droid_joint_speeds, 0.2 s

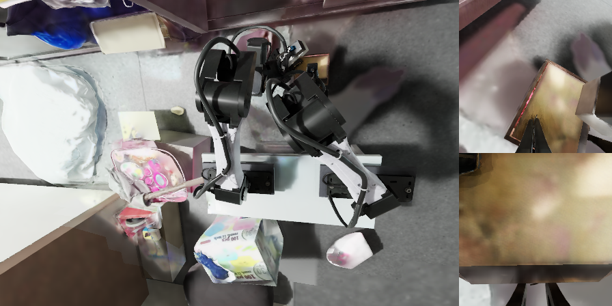R joints 37 155 41 39 14 35, 248 -37 58, 35 -3 -94, -1 -100 3, 18. L joints -8 157 57 34 45 39, 341 2 98, 18 -74 -65, -87 -42 24, 0. Camera 280 -3 958, -27 29 -92, -7 -96 -28

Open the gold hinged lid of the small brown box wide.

[0.02, -0.02, -0.01, -0.03, 0.02, 0.01, 0.86, -0.01, -0.01, 0.01, -0.05, -0.03, 0.00, 1.00]
